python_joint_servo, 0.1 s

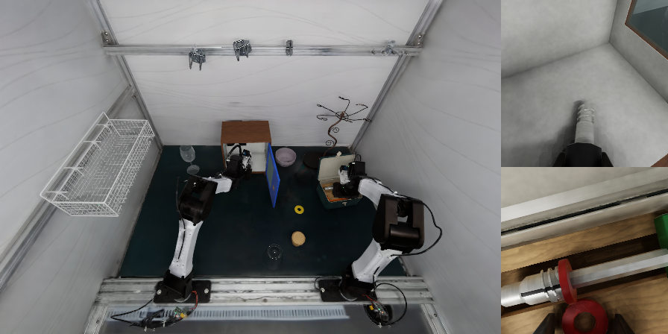R joints -11 102 64 -29 -3 -5, 399 -372 54, 42 -3 -91, -8 -100 0, 45. L joints -22 133 85 18 4 3, 569 67 43, 77 -39 -51, -45 -90 0, 24. Camera -130 65 883, 64 -1 -77, -1 -100 1
right.servo_j([-0.188, 1.774, 1.120, -0.499, -0.049, -0.093])
right.gripper.move(0.045)
left.servo_j([-0.384, 2.327, 1.477, 0.312, 0.071, 0.048])
left.gripper.move(0.024)

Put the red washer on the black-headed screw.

right.servo_j([-0.188, 1.778, 1.120, -0.504, -0.049, -0.094])
right.gripper.move(0.037)
left.gripper.move(0.015)
